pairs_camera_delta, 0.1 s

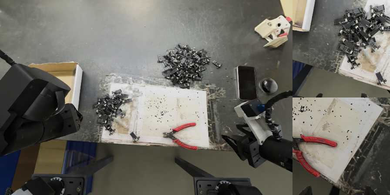R 253 101 385, -27 -12 95, 88 -42 20, 55. L -203 60 365, -2 5 100, 96 -29 4, 39. Camera 571, 0 -30 -95

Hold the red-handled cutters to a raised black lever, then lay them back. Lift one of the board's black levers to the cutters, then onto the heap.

R: position x=-25 y=+14 z=+12 rotation rx=+4.3 ry=-4.3 rz=-8.1 grip=-1 | L: position x=+30 y=+18 z=+21 rotation rx=-3.1 ry=-2.2 rz=-7.7 grip=-1
